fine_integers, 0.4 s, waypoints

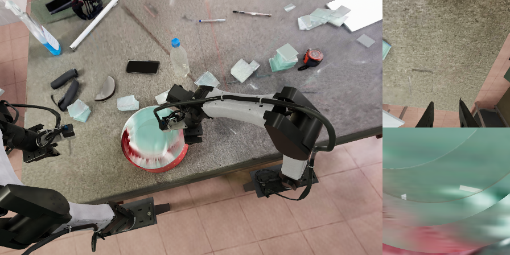R 253 6 56, -1 30 -95, 100 -6 -3, 91. L 263 439 182, 0 0 -100, -98 -18 0, 29. Camera -1 -12 776, 35 0 -94, -23 -97 -9
25296,585,5572,-21128,-19796,-2884,9107,26252,43905,18231,24075,-20163,-25,2865

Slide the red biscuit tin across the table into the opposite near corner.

24752,6458,7575,-20091,-19626,-3737,9018,26262,43894,18216,24060,-20163,-3,2754
